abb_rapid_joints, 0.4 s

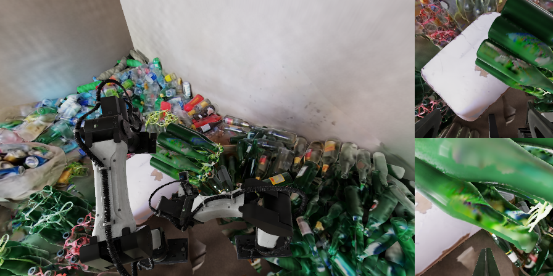R joints 75 98 53 -23 53 59, 216 96 102, 83 2 -56, 6 -100 5, 0. L joints 12 77 99 -83 5 11, 278 244 324, 48 1 -87, 0 -100 -1, 94. Camera -110 31 827, 64 -4 -77, -5 -100 1
T_ROB_R: MoveAbsJ [75.2,98.4,53.5,-22.5,53.1,58.9], vmax, fine, tool0;
T_ROB_R: g_MoveTo 0.0;
T_ROB_L: MoveAbsJ [11.8,76.9,98.6,-83.0,5.0,10.9], vmax, fine, tool0;
T_ROB_L: g_MoveTo 94.0;

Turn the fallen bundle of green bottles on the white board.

T_ROB_R: MoveAbsJ [75.0,100.0,50.3,-11.8,59.4,57.0], vmax, fine, tool0;
T_ROB_R: g_MoveTo 0.2;
